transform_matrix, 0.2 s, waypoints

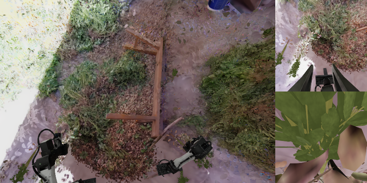R 142 -591 -4, 10 13 -99, -58 82 5, 36. L 280 389 426, 43 -3 -90, -6 -100 1, 45. Camera 70 -101 1520, 44 -8 -89, -18 -98 0
right matrix: -0.811 -0.576 0.099 0.142 -0.563 0.816 0.131 -0.591 -0.156 0.050 -0.986 -0.004; gripper: 0.036
left matrix: 0.899 -0.058 0.435 0.280 -0.047 -0.998 -0.034 0.389 0.436 0.010 -0.900 0.426; gripper: 0.045

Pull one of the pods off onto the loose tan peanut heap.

right matrix: -0.803 -0.588 0.096 0.143 -0.578 0.808 0.117 -0.588 -0.147 0.039 -0.988 0.041; gripper: 0.000
left matrix: 0.892 -0.112 0.438 0.270 -0.109 -0.994 -0.033 0.360 0.439 -0.018 -0.898 0.415; gripper: 0.032
